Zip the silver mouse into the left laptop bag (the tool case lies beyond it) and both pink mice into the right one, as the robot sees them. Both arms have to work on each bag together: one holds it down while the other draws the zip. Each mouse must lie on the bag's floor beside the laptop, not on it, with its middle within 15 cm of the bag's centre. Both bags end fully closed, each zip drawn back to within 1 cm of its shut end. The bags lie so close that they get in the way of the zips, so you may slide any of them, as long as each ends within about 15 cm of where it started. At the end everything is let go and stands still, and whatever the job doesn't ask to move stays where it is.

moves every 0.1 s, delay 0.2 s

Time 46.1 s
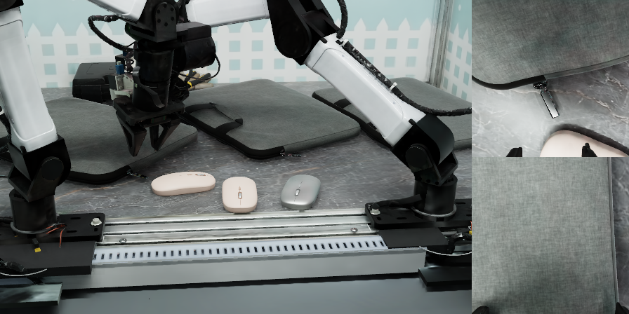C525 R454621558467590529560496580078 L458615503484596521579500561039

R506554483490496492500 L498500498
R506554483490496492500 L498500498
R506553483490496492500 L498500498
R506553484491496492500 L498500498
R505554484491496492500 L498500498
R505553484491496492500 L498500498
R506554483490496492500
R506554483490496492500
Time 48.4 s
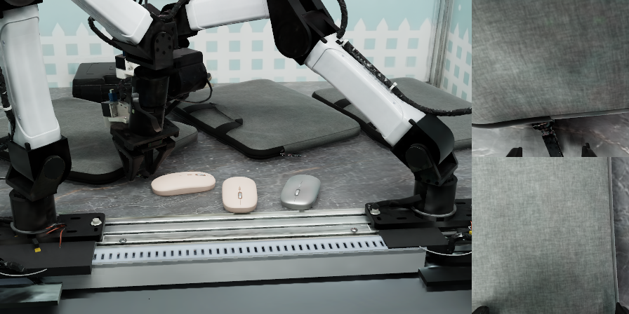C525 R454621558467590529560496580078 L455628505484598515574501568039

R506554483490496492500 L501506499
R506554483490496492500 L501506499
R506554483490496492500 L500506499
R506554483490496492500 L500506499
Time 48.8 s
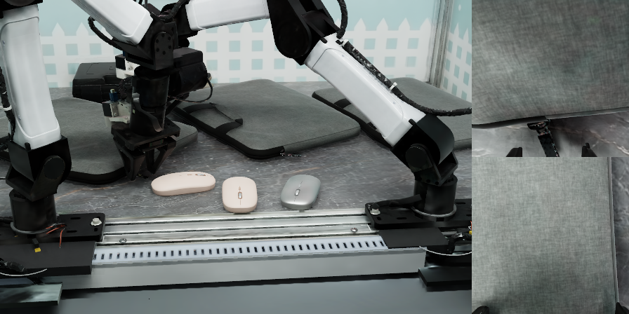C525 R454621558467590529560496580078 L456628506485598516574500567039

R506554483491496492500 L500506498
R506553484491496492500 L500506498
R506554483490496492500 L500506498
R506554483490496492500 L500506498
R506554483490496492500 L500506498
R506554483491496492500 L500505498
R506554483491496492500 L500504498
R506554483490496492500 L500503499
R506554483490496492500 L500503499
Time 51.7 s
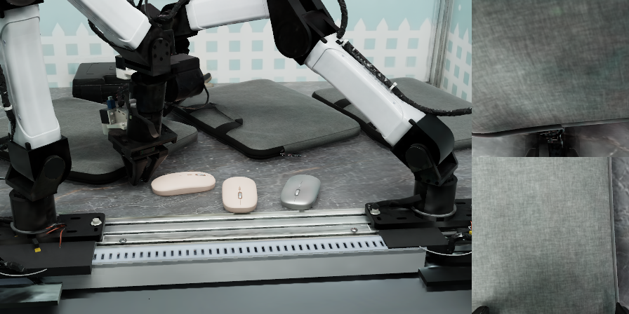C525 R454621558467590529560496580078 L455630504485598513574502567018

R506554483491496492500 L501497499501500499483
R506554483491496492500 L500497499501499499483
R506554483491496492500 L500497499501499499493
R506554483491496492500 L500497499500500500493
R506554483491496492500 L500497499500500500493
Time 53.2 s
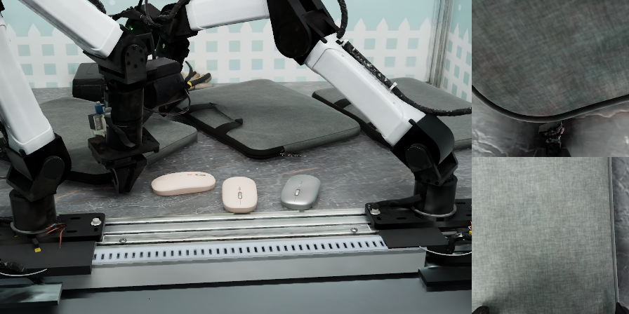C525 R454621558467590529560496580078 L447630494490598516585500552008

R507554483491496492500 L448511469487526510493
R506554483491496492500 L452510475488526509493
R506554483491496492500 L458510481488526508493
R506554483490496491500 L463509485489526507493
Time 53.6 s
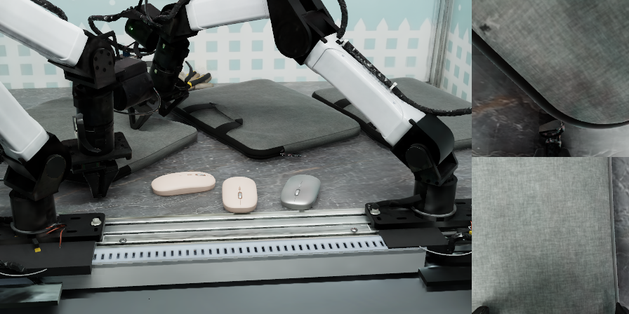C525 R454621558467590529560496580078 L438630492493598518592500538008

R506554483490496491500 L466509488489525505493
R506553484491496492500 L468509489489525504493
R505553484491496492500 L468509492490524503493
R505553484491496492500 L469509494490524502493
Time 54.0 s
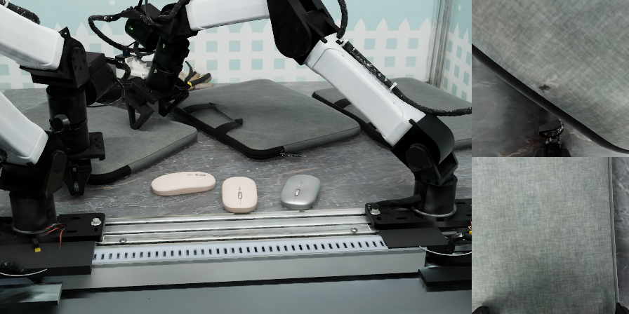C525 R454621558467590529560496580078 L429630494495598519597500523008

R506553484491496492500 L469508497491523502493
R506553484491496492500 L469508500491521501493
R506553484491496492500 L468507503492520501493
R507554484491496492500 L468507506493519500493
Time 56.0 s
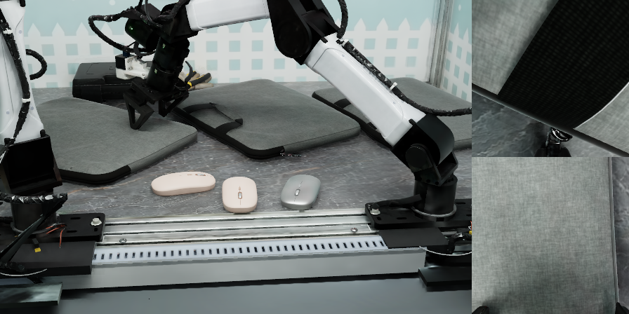C525 R454621558467590529560496580078 L385630521504598518598499481008

R503523492495498496500 L500495514507501499527
R501494500500500500500 L502490514508501498527
R495484500501499502500 L502476513507501498520
R490474501502498505500 L501463511506501499500
R484465501503497508500 L499454508506500500500
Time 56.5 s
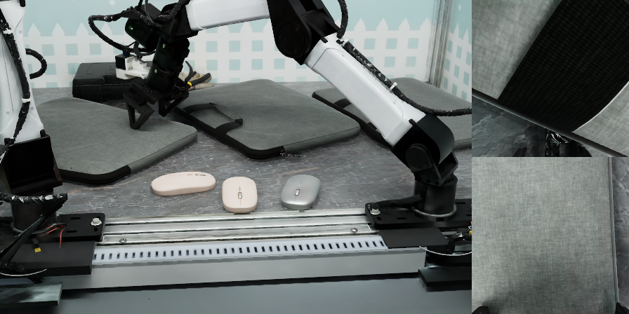C525 R454621558467590529560496580078 L385630522506598519598498480033

R475458503504495512500 L498453504506500500500
R485456503504496512500 L509469494506496500500
R498457501503496510500 L518484488507492501500
R520461499502499508500 L530489492513481503512
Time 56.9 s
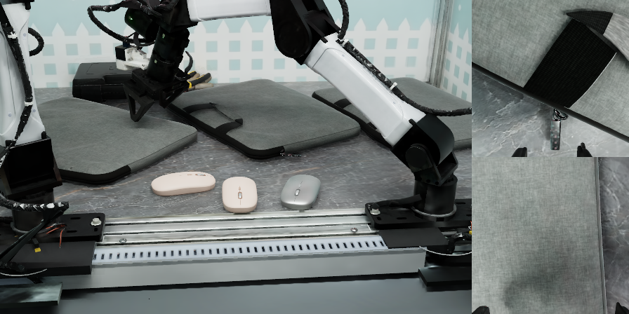C525 R454614559467589531560495580078 L384619523504597523598501481033

R532458499503501510500 L535488500518470505512
R545455503505504512500 L532483514522463506506
R548452508507506515500 L524479522524457506500
R549455508508507515500 L519480527523454502500
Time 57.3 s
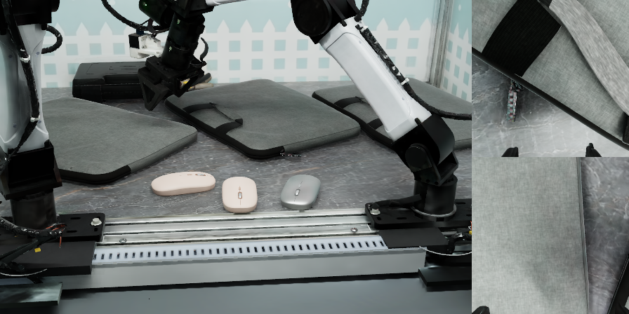C525 R465608555469590530562495578078 L396617517497595531600505494045

R549460507509508515500 L518481529522452499500
R550465505509508514500 L510485533519457498500
R552468504508508513500 L503488536517463498500
R542471506508506512500 L494490530514473499500
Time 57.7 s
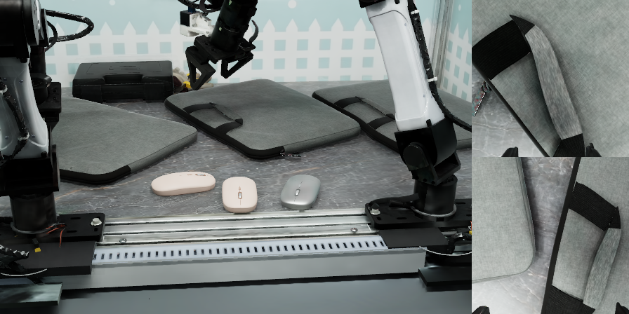C525 R489598554468587538570495571078 L408613522482589542596507527045

R532474506507504511500 L491485525513481500500
R510481507506500510500 L492481521513489501500
R495488506504497508500 L494482519511493501500
R486491506504496507500 L496483517509496501500
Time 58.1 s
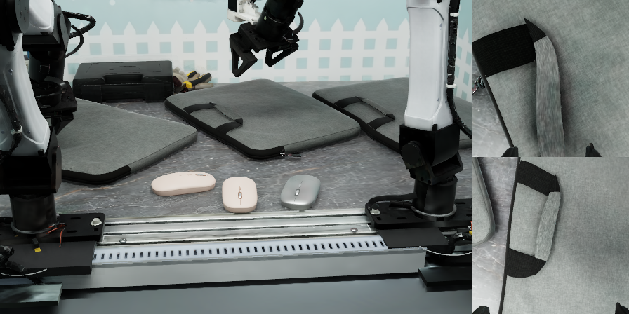C525 R508592554469584545579495562078 L408615525473588540587504549045

R485493505503495507500 L497484516509497501500
R485493505503496507500 L497484516508497502500
R486493505503496507500 L497485515508497502500
R485492505503496507500 L497485515508498502500
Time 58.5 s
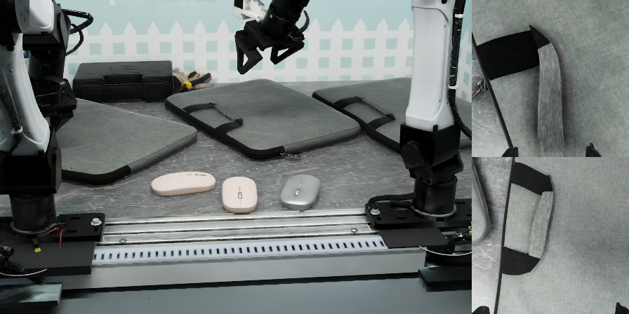C525 R510591554469583546579495561078 L407614526472587541586503551045

R485492505503496506500 L497485515508498501500
R485492505503496507500 L497485515508498501500
R486492505503496507500 L497485516508498501500
R486492506503496507500 L498485516508498501500
R486492505503496506500 L498485516508498501500
R485492505503496506500 L498485515508498501500
R485492505503496506500 L497485515508498501500
R486492506503496507500 L497486515508498501500
R486492506503496507500 L497486515508498502500
R486492506503496506500 L498485516508499502500
R485492505503496506500 L498486515508498502500
R486492505503496506500 L498486515508498501500
R486492505503496506500 L498486515508498501500
R486492506503496507500 L497486515507498501500
R486492505503496507500 L497486515507498501500
R486492505503496506500 L497486515507498501500
R485492505503496506500 L498486515507499501500
R486492505503496506500 L498487514507499501500
R486492506503496507500 L498488513507499501500
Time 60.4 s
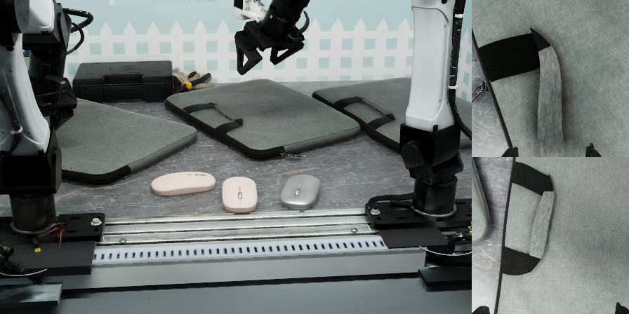C525 R509591554469583546579495561078 L407614527472586542586503552045

R486492506503496507500 L498491510506499501500
R486492505503496506500 L498491510505499501500
R486492505503496506500 L498491509505499501500
R486492505503496506500 L498491509505499501500
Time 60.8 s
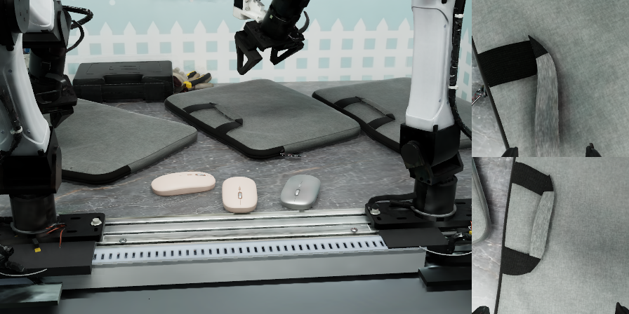C525 R509591554469583546579495561078 L407613528472586543586502552045

R486492505503496506500 L498492509505499501500
R486492505503496506500 L498492509505499501500
R487493505503496506500 L498491509505499501500
R488493505502497505500 L498492509505499501500
R489494505502497505500 L498492509505499501500
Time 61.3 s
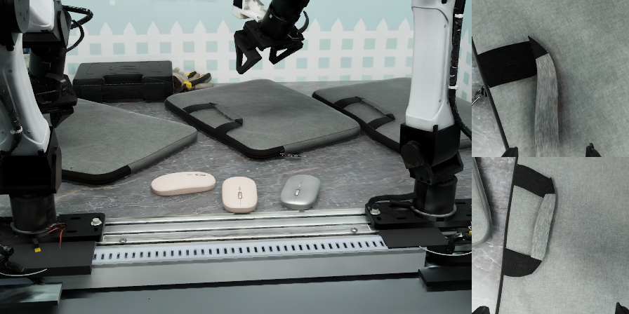C525 R509591554468582547578496562078 L407613528472586543586502552045

R489494504502497505500 L498492509505499501500
R489494504502497505500 L498492509505499501500
R489494504502497505500 L498492508504499501500
R490494504502497505500 L499493507504499501500
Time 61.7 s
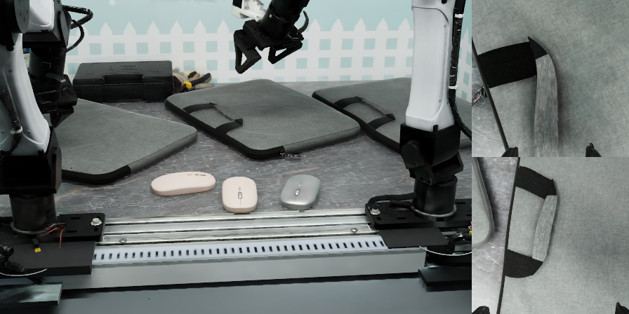C525 R508591554467582546578496562078 L407613528472585544586502552045

R490494505502498505500 L499494506503499501500
R490494505502498504500 L499495505
R490494505503498504500 L499495504
R490494505503498504500 L499495504
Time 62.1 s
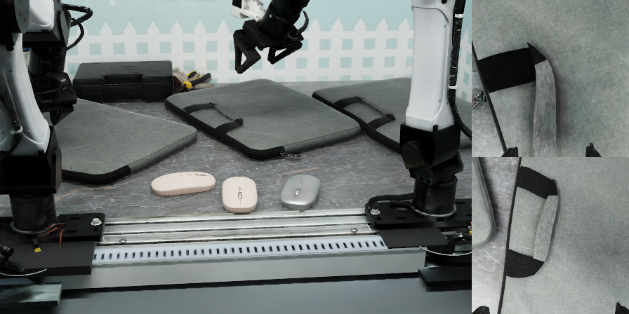C525 R508591554467582546578497563078 L407612529471584545585501552045

R490494505502498504500 L496504507
R490494505502498505500 L492512510502498500500
R490494505502498505500 L489521511
R490494505502498505500 L488528510501498500500
R490494505502498504500 L493527504499500500500
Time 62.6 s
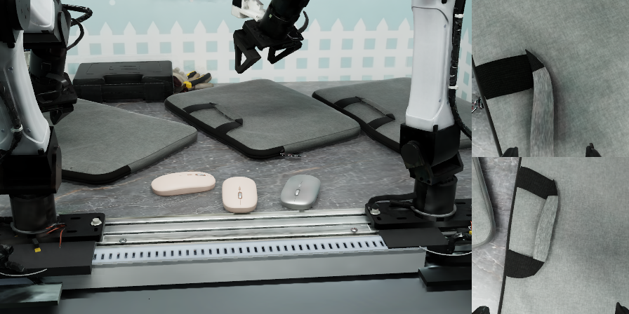C525 R508591554466582546578497563078 L406613531470584546585501553045

R490494505502498504500 L499523501499501499500
R490494505502498504500 L502520497499502499500
R491494505502498504500 L503521494497502498500
R491494505502498504500 L503517494497502498485
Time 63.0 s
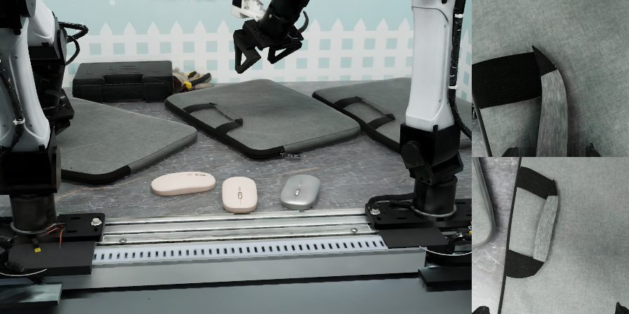C525 R508591554466582546578497563078 L403621531469585543583502556045

R491494505502498504500 L503515493496502498485
R491495504502498504500 L502515490495502499492
R491495504502498504500 L502515488494502499500
R491495504502498504500 L502515488494502499500
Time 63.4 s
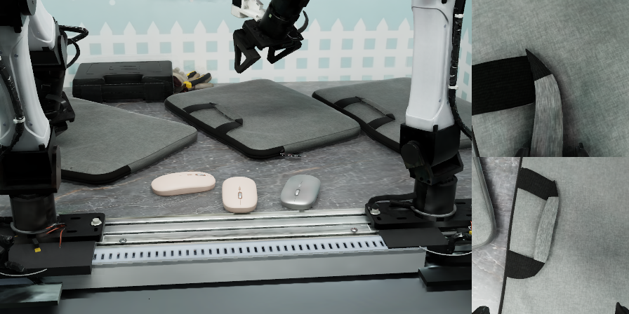C525 R508590554466582546578497563078 L404622533469583546583500555030

R492495504502498503500 L502515488494502499500
R492496503502498503500 L502515488494502499489
R493496503502498503500 L502515488494502499489
R493496504502498503500 L504515489494502498493
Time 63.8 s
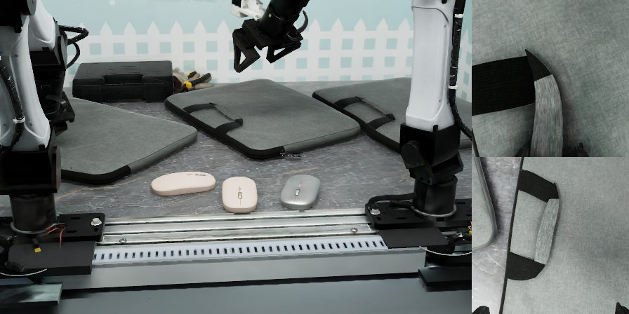C525 R508590554465581547578497563078 L403622533469583546583500556028

R493496504502498503500 L505515489494503498500
R493496503501498503500 L506515489494503497500
R493496503501498503500 L506515489494503497500
R493496503501498503500 L506515489494503497479
R493496503501498503500 L506515490494503497479
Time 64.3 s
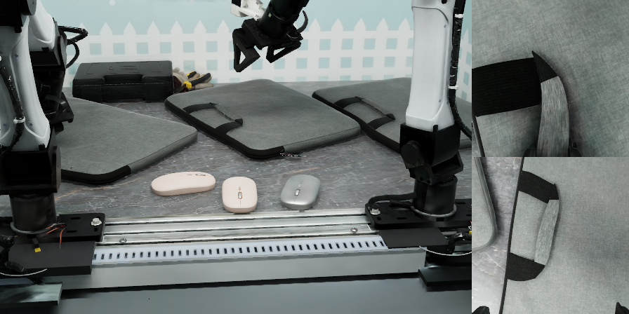C525 R508590554465581547578497563078 L403622532468583546583501556022

R493496503501498503500 L506515489494503497481
R494496503502499503500 L506515489494503497482
R494496504502499502500 L506515489494503497483
R495497504 L505515489494503497483
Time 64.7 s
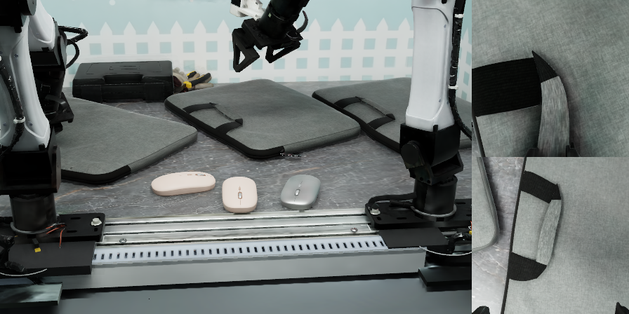C525 R507590554464581546577498564078 L403622532468583546583501556018

R495497503 L503496499496502501490
R495497503 L500477508499501504490
R495497503 L500464508494501507490
R496497504 L501454508490501510490
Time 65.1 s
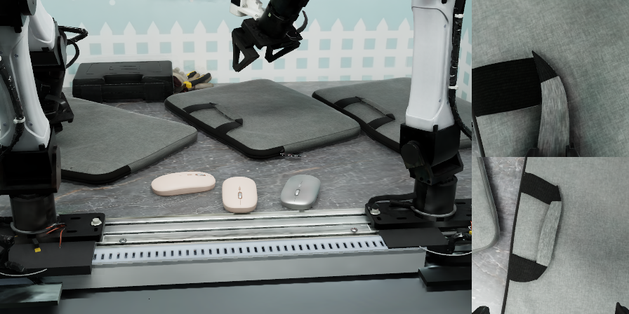C525 R507590554464581547577498564078 L403621532467583545583502556018

R496497504 L502449509487501511490
R496497504 L503448509487500512490
R496498503 L505451510487500512490
R496498503 L506453510487500512490
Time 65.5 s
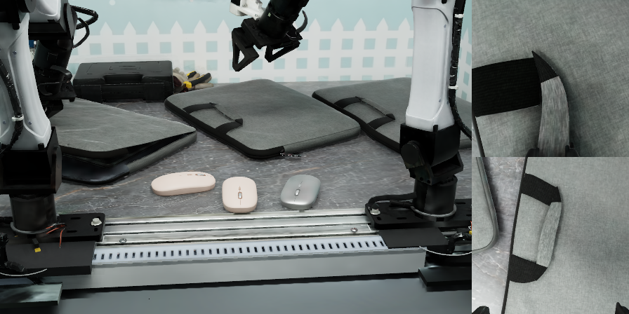C525 R507590555464581547577498564078 L403610534460585533582517554018

R496498503 L506456510487500511490
R497498503 L507459510488500511490
R497498503 L507463509489500510490
R497498502 L507467508490500510490
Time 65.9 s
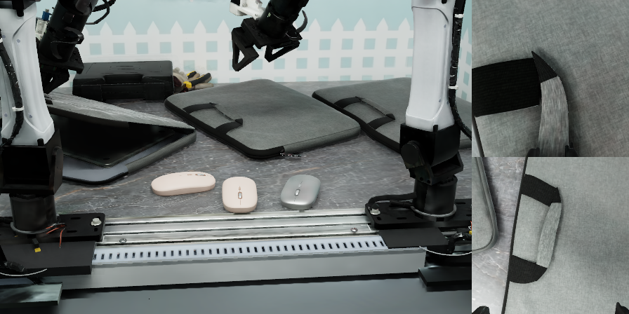C525 R507590555464581547577498564078 L405598537451585519580535549017

R497499502 L504476505494500507490
R497499502 L502484501497500505490
R497499502 L500489499500500503524
R497499502 L499490499501501503524
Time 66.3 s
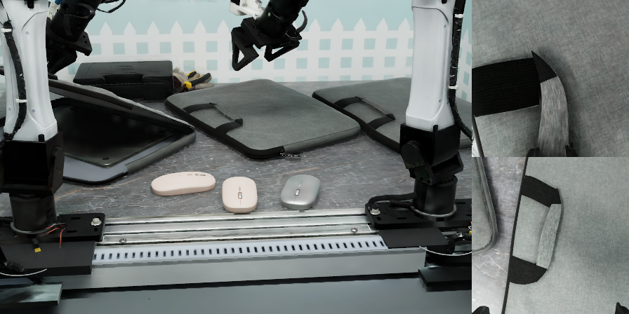C525 R507590555464580547577498564078 L407591540445583511577546545017

R497499502 L499490500501501503520
R498499502 L498492498
R498499502 L498492497500500503500
R498499501 L498492497500500503500
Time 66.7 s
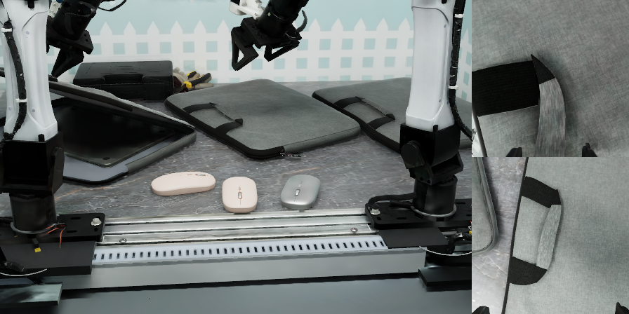C525 R507589555463580547577497564078 L407590541445583511577545545040

R497499501 L499495497499500502500
R497499501 L501499497498500501500
R498499502 L504488496
R498499502 L506477496
R498499502 L508470496
R498499501 L507469493
R498499501 L516479487497502501500
R498499501 L525487482498505502500
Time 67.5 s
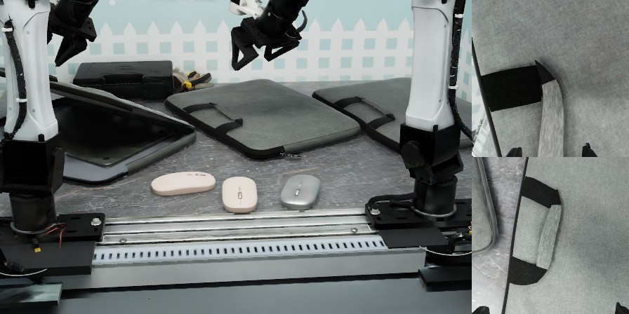C525 R507589555463580547577497564078 L410582542445582515578544545040

R498499501 L545493472502512501538
R498499501 L559494463508517501538
R498499501 L566493455511519499521
R498500501 L566493457515518498500
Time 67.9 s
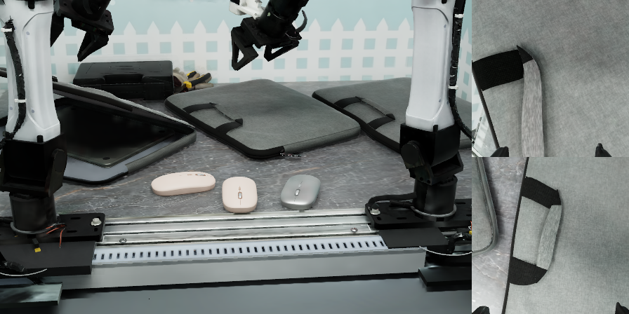C525 R507589555463580547577498564078 L421581539447583520582544536067

R499500501 L563497460514515496500
L562501461513514496500
L562502462512512494500
L561503463511511493500
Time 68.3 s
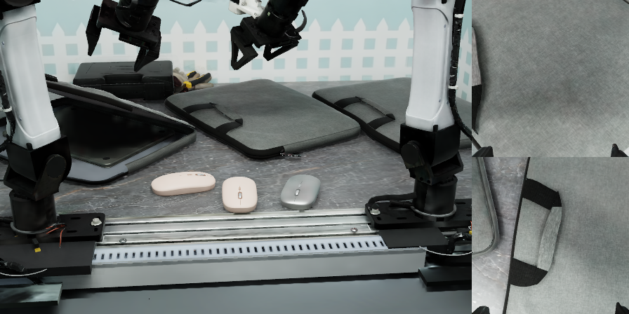C525 R506589555463580548577498564078 L447581524460582541592537516078

L560505464510509492500
L561509465508508492500
L564512465506507491500
L567510466506507489500
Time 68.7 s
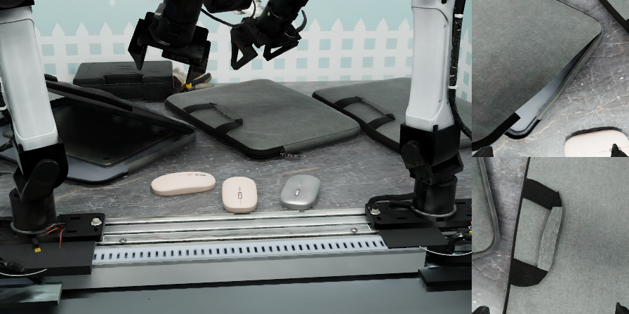C525 R506589555463580548577498564078 L470583510477581554596528499078

L569511466504506487500
L569513465502505486500
L568520464500504486500
L568525463499504486500
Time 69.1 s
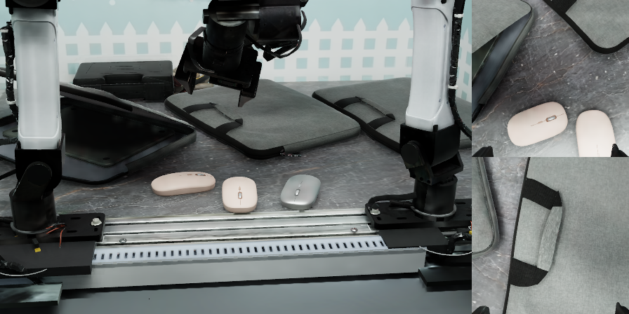C525 R506589555463580547577498564078 L496590495493581558597518486078

L563536464497503487500
L560543465497502488500
L542546475497500491500
L528544484498499493500
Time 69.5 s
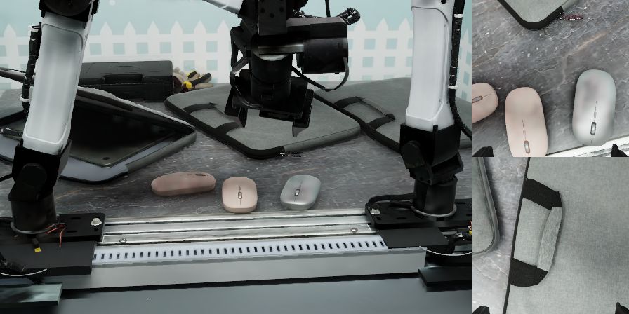C525 R506589555463580547577498564078 L516601483505582557598507480078

L514527493499498495500
L505514497500498497500
L502506499
L498504499
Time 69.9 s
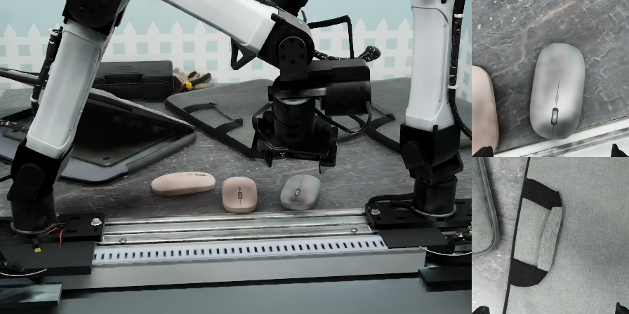C525 R506589555463580547577498564078 L522611479510583555598502480078

L496504499
L494504499501499503500
L494504499501499503500
L494504499501499503500
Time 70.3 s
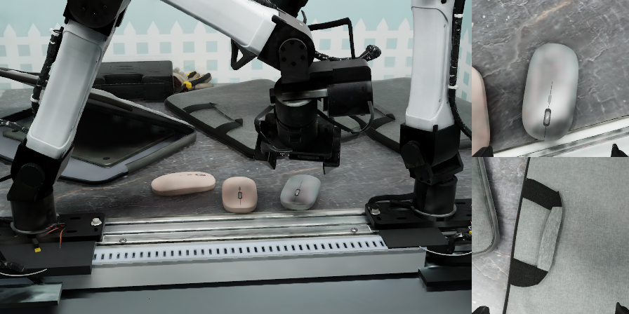C525 R506589555463580547577498564078 L524612479512583555598499480078

L494504499501499503500
L494504499501500503500
L494504499501500503500
L494504500501500504500
